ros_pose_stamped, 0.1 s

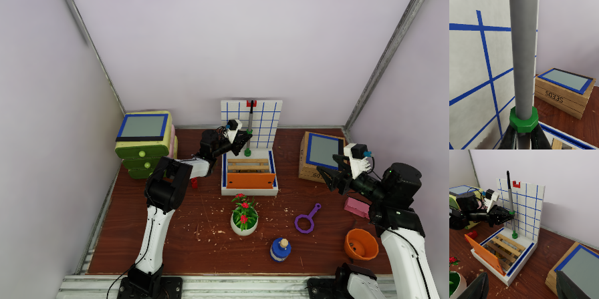R 299 -253 305, 79 57 -22, 58 -81 -1, 68. L 529 -27 185, 50 -87 2, -87 -50 -1, 14. Camera -117 54 883, 63 2 -78, 1 -100 -1
right_pose: {position: {x: 0.2988, y: -0.2527, z: 0.3049}, orientation: {x: -0.743, y: -0.235, z: -0.595, w: 0.196}}
right_gripper: {position: 0.0682}
left_pose: {position: {x: 0.5295, y: -0.0267, z: 0.1848}, orientation: {x: 0.605, y: -0.352, z: 0.620, w: 0.355}}
left_gripper: {position: 0.0138}

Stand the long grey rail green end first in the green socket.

right_pose: {position: {x: 0.2988, y: -0.2527, z: 0.3048}, orientation: {x: -0.743, y: -0.236, z: -0.595, w: 0.196}}
right_gripper: {position: 0.0684}
left_pose: {position: {x: 0.5305, y: -0.0267, z: 0.1740}, orientation: {x: 0.609, y: -0.353, z: 0.616, w: 0.354}}
left_gripper: {position: 0.0000}
